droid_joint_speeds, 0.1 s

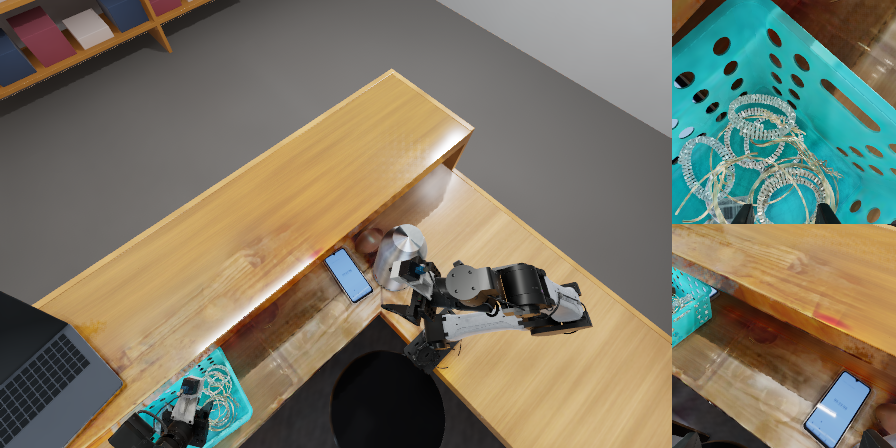R joints 50 44 86 -74 15 9, 146 -204 386, 72 47 -52, 54 -84 -1, 79. L joints 9 75 54 -52 31 58, 278 268 135, 33 -46 -82, -81 -59 0, 33. Camera 68 21 1092, 34 -30 -89, -67 -75 0

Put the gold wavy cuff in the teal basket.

[0.00, 0.00, 0.00, 0.00, 0.00, 0.00, 0.16, 0.86, 0.34, 0.66, -1.01, 0.32, 1.24, 0.64]
